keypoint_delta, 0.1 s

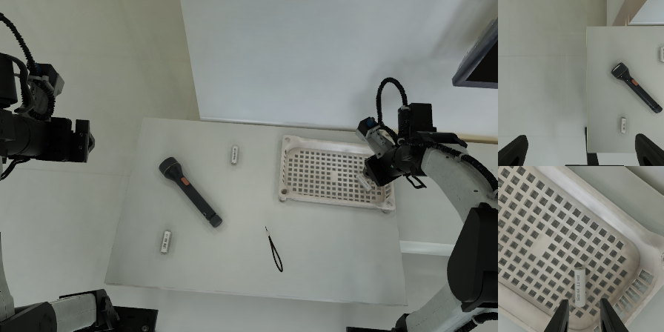R 313 803 410, -17 94 30, 86 0 51, 28. L -314 569 342, 3 88 47, 100 0 -6, 94. Camera 874, 2 89 46, 100 -2 0

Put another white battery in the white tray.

R500486494504501497496502492
